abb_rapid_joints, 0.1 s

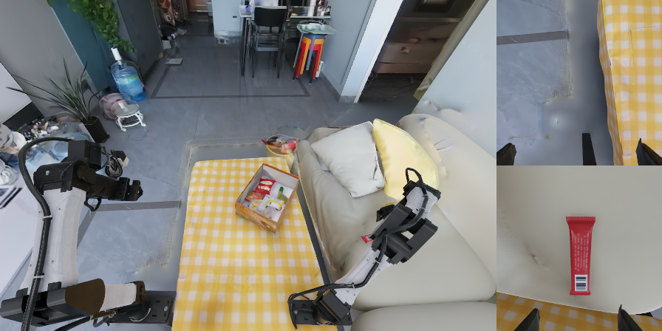R joints -48 127 111 -76 0 24, 288 -625 497, 0 1 -100, -95 -32 -1, 60. L joints 13 77 99 -85 6 12, 270 354 726, 48 1 -88, 0 -100 -1, 92. Camera -119 -42 1275, 69 -1 -72, 1 -100 2
T_ROB_R: MoveAbsJ [-48.1,126.7,111.4,-75.8,0.0,23.8], vmax, fine, tool0;
T_ROB_R: g_MoveTo 59.8;
T_ROB_L: MoveAbsJ [12.6,76.5,98.9,-84.9,6.3,11.9], vmax, fine, tool0;
T_ROB_L: g_MoveTo 91.8;

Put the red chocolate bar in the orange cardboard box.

T_ROB_R: MoveAbsJ [-48.1,126.8,111.1,-75.6,0.5,24.0], vmax, fine, tool0;
T_ROB_R: g_MoveTo 58.2;
